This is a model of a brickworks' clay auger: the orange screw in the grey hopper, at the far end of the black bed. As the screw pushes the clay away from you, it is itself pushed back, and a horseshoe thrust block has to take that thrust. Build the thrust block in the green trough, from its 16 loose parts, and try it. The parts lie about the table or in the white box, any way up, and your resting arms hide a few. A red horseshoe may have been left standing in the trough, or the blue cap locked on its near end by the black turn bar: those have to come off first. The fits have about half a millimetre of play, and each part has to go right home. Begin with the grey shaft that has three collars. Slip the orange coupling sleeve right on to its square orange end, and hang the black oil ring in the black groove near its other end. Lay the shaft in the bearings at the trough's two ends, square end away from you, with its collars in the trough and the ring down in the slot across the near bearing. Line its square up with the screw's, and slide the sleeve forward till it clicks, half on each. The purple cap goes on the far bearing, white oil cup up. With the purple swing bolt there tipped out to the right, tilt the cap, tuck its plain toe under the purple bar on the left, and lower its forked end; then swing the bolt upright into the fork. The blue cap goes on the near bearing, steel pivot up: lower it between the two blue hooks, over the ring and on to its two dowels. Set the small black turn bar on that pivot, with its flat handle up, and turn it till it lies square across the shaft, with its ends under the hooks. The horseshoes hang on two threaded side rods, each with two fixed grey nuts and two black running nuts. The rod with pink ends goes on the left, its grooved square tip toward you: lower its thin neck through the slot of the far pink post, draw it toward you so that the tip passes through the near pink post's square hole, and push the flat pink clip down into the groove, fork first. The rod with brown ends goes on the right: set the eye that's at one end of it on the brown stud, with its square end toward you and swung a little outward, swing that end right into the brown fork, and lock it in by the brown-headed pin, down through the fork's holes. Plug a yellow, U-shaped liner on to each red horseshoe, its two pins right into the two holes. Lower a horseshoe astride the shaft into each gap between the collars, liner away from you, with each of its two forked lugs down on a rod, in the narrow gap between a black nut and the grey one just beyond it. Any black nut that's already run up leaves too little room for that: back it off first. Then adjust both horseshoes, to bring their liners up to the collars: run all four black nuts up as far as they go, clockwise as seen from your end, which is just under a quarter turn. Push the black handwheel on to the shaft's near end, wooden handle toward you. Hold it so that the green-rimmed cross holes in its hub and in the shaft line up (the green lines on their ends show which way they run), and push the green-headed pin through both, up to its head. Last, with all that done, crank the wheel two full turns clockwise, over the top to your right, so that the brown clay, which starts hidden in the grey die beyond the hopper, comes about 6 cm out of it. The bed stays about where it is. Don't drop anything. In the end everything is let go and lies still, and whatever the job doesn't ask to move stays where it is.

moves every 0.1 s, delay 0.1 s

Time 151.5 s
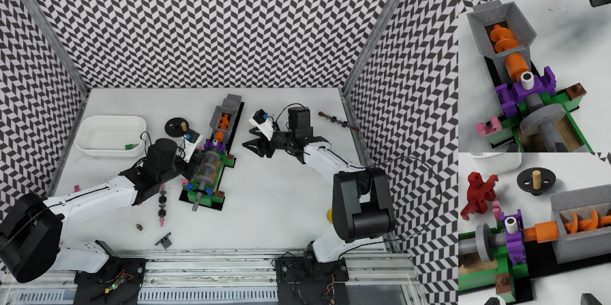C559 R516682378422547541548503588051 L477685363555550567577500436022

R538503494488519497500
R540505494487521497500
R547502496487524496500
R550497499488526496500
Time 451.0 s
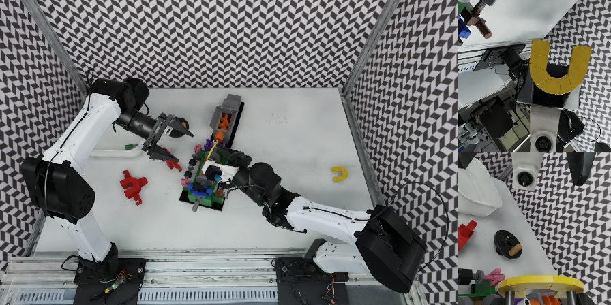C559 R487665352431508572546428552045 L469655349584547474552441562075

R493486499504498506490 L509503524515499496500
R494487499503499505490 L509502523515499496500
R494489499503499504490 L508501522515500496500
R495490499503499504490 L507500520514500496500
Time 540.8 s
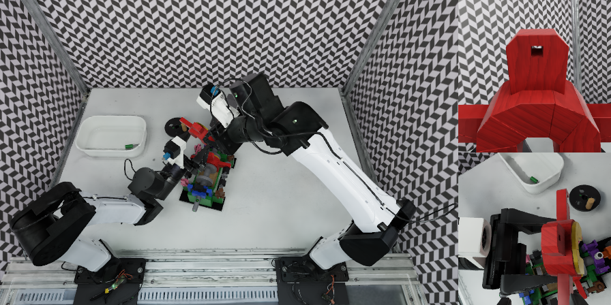C559 R485636346436567539554503584036 L479656360558473577580502441064

R503488518526501496500 L501511502486498491490
R502485520520503499500 L503509502489499494490
R502484522515505502500 L504506502492500495490
R502484519513504503500 L505503501494501496490
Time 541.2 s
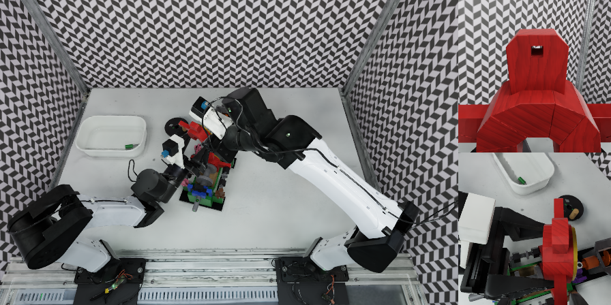C559 R484639348439564547550485585036 L479659361553479582582489444064

R501487517511504503500 L507500501495502496490
R501487515510504503500 L508498500496502496490
R502485514509504504500 L508496500498502496490
R503483513508504505500 L506496500499502497490
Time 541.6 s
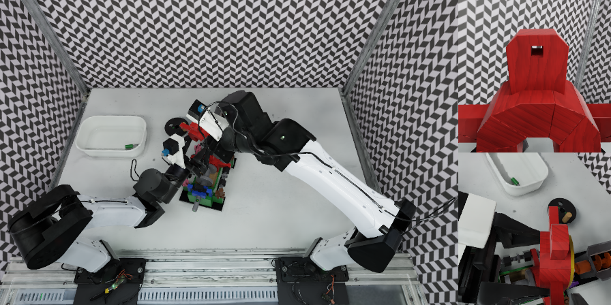C559 R483641349440563549549480585036 L479660361553481583582483445064

R505481513507504505500 L505496500
R505480512506504505500 L505496500
R506480511505505505500 L505496500
R506480511505505506500 L505497500
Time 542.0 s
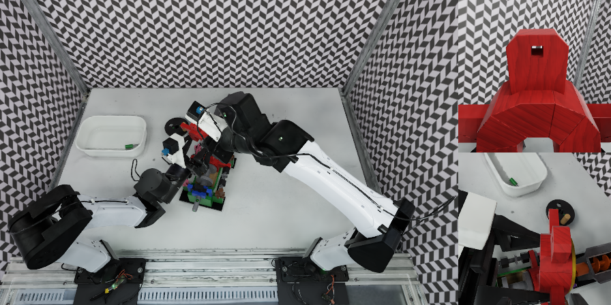C559 R483641350440562550549478585036 L480659361552481583581482444064

R505481510505504505500 L504499499
R504483507504503505500 L503501499
R503488505502502503500 L502502499
R502493503 L502502500
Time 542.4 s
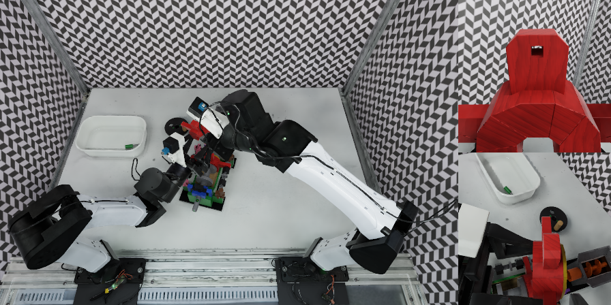C559 R483637351439558554551477583036 L480658361553480583581482444064

R500497501 L502502500
R500501500 L502502500
R500502500 L501502500
R500502500 L501502500
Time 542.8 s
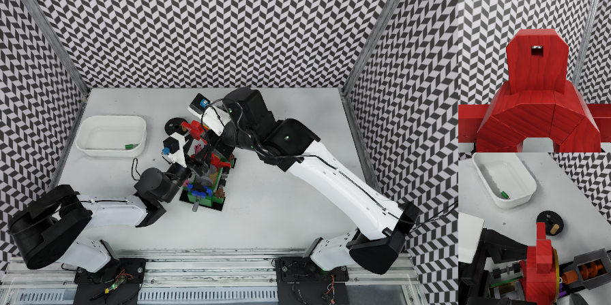C559 R484636352439557555552477582036 L480658361553480582580482443064

R500502500 L501502500
R500502500 L500502501
R500503500
R500503499
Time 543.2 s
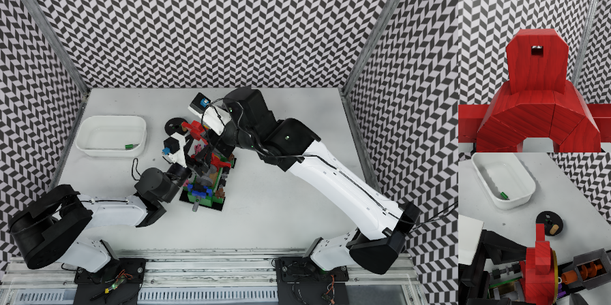C559 R484635352439557555552477582036 L481659361554481582580482443064

R499504499
R500504499
R500504499
R500504499
R500503499
R499503500
R499503500
R499502500
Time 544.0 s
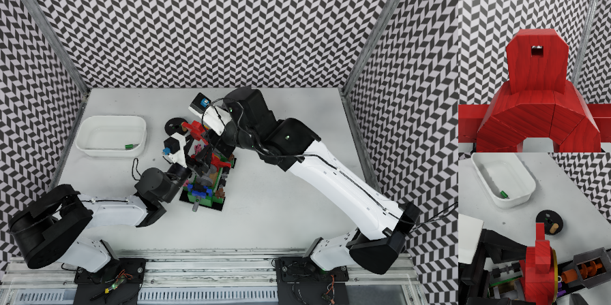C559 R484636352439558555552477582036 L481659361554481582580482443064

R499502500
R493510507499501499490
R489516513499501499491
R487518514498501499495
R487514515
R489509513
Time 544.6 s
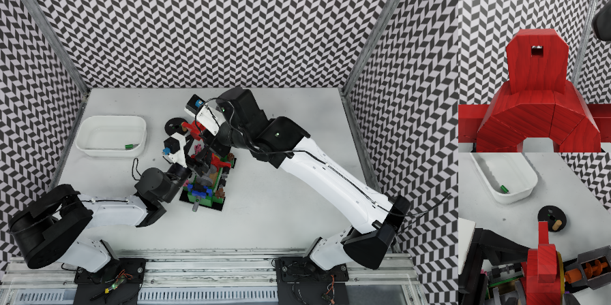C559 R480642355441561553552478583027 L481659361554481582580482443064

R490506513502501503500
R492504511502501503500
R493504510502501503500
R493506510
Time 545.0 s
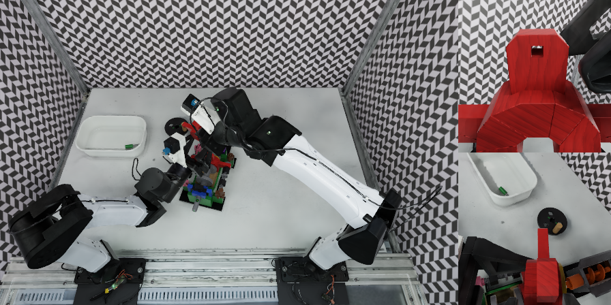C559 R478643357441560554553478582027 L481659361554481582580482443064

R493507510
R493508510
R494505509
R494502508502500502500
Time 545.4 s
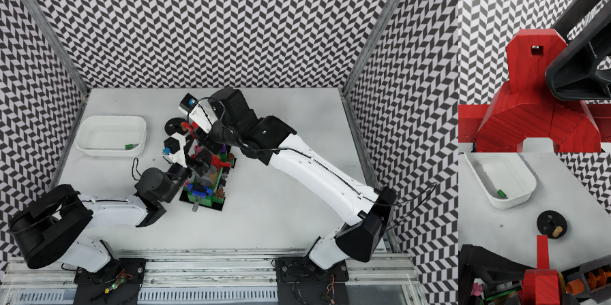C559 R477645359441560554553478582027 L481659361554481582580482443064

R496500507
R497498506502500502500
R498500505
R498500504
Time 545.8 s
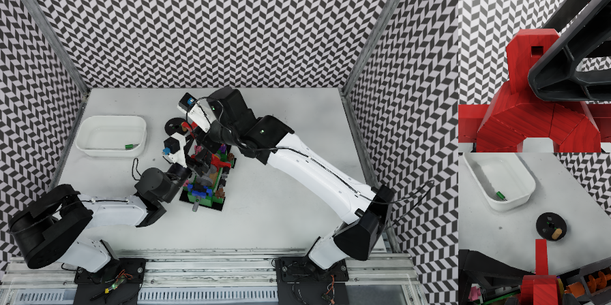C559 R476644359440559554553478582027 L481659361554481582580482443064

R498500504
R498500504
R498500503
R499501501
R499501500
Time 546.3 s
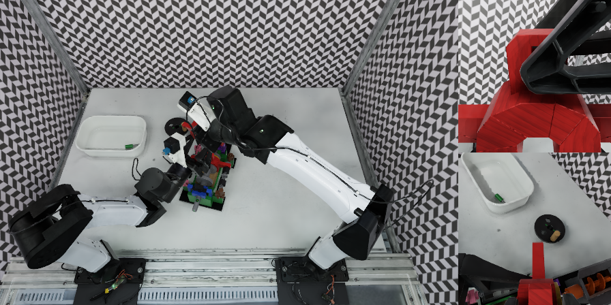C559 R476644360440558555554478581027 L481659361554481582580482443064

R499502499
hold
R500502499
hold
hold
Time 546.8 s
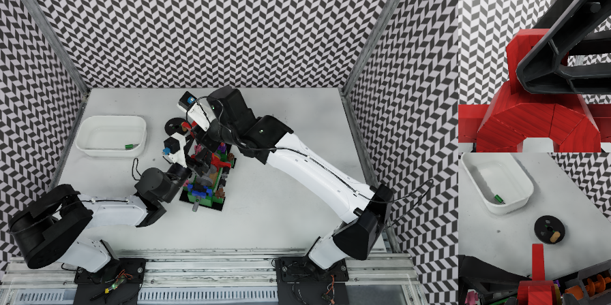C559 R476645360440558555553478582027 L481659361554481582580482443064

hold
hold
hold
R500499500500500500473
R500500500500500500473
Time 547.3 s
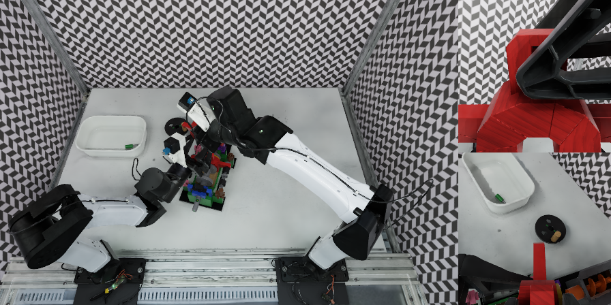C559 R476645360440558555553478582014 L481659361554481582580482443064

R500500499500500500487
R500500499500500500487
R500500499500500500487
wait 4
L500500499500500500514
L500500499500500500514
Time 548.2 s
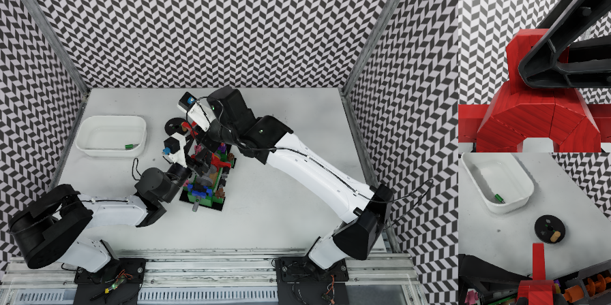C559 R476645360440558555553478582014 L481659361554481582580482443070

L500500500500500500513
R500498500
R501498500 L494501493
R501498500 L490501487
R501498500 L487502482
